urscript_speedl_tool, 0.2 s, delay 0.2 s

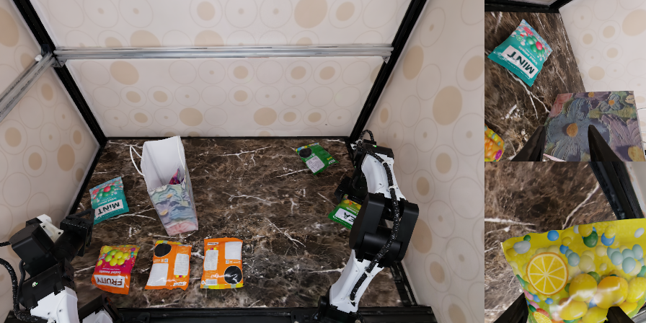R 367 771 460, 8 100 -3, 80 -9 -60, 68. L -431 680 359, -2 42 91, 34 -85 40, 41. Camera 884, 0 77 64, 100 0 0

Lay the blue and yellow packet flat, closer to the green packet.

speedl(in_tool([0.105, -0.098, -0.019, 0.01, 0.05, -0.20]), a=5) # right
rq_move(84) # right
speedl(in_tool([0.000, 0.000, 0.000, 0.00, 0.00, 0.00]), a=5) # left
rq_move(141) # left
